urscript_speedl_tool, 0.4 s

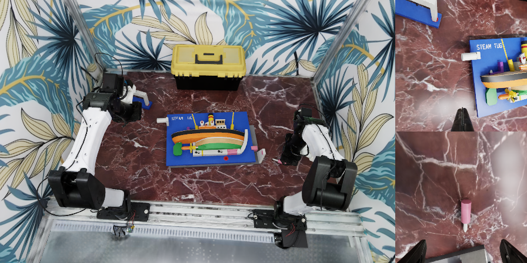R 376 903 406, 2 100 2, -35 3 -94, 78. L -222 755 503, 25 88 41, 97 -24 -7, 0. Camera 979, 1 87 50, 100 -1 0

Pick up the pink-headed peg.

speedl(in_tool([0.001, 0.000, 0.000, 0.00, 0.00, 0.00]), a=5) # right
rq_move(42) # right
speedl(in_tool([0.000, 0.000, 0.000, 0.00, 0.00, 0.00]), a=5) # left
rq_move(255) # left
